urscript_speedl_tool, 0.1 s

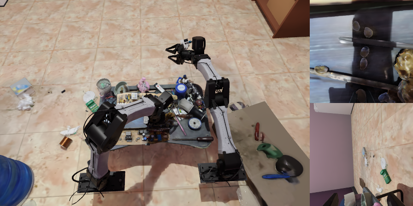R 68 775 793, -89 25 38, 26 96 -3, 60. L -18 872 387, -1 99 12, 100 2 -5, 10. Camera 888, -2 86 50, 100 2 0

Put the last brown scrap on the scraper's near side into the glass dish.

speedl(in_tool([0.000, 0.000, 0.000, 0.00, 0.00, 0.00]), a=5) # right
rq_move(93) # right
speedl(in_tool([0.040, -0.058, -0.244, 0.22, 0.04, -0.18]), a=5) # left
rq_move(240) # left
